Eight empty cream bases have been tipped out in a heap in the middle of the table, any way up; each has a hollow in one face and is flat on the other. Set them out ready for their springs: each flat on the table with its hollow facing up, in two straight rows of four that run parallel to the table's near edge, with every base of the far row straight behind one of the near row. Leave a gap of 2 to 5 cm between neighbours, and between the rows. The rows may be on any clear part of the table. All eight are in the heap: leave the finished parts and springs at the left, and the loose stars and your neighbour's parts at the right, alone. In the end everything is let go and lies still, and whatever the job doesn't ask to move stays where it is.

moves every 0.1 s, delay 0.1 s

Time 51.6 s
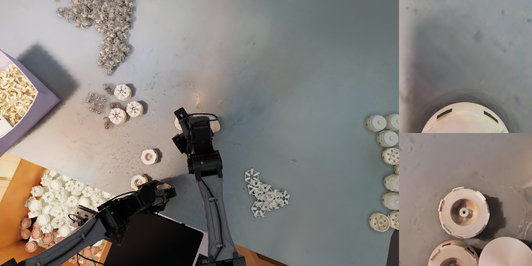C584 R484701277474585546587499550080 L465720219552585511528495404062

R502507498 L499500504503497499490
R501504499 L499500504503497499490
L500499504504497499490
L500499504504497499490
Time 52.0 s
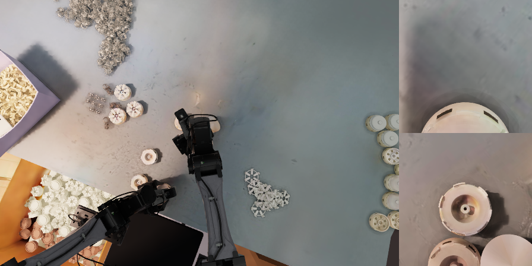C584 R484703276474585545587500550080 L465720219552585510528495404062

L499499505504497499490
L499499506504497499490
L499499506504497499490
L499499506504497499490
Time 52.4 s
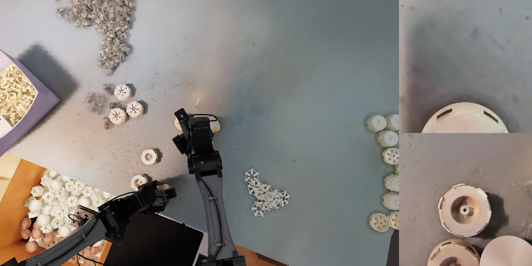C584 R484703277474585546587500550080 L465720219552585510527495404062

L499499506504497499490
L499498506504497498490
L499499506504497499490
L500498505503497498490
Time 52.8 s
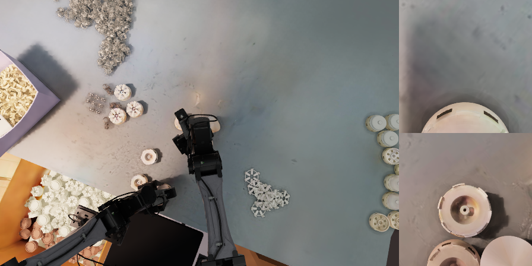C584 R484704277474585546587500550080 L464720219552585511528495404062

L501496505503497498490
L501496504502498498490
L500497504502498498490
L501497504502498498490
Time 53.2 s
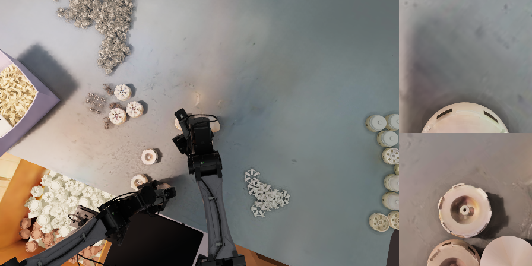C584 R484704277474585546587500550080 L464721219552585512528496404062

L500497504502498498522
L500497503502498498522
L500497503502498499515
L500497503502498499500
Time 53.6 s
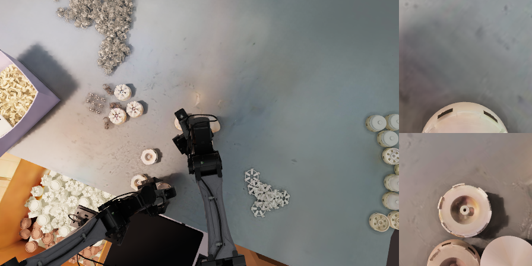C584 R484704277474585546587500550080 L464720219552585512528496404082

L500497503502498499500
L500497503502498499500
R498498507502501500500 L492492499500499502500
R496497515504502500500 L484487495498500506500
R491510524504502500500 L479470491497501505500
R485525532504502500500 L480454490497502503500
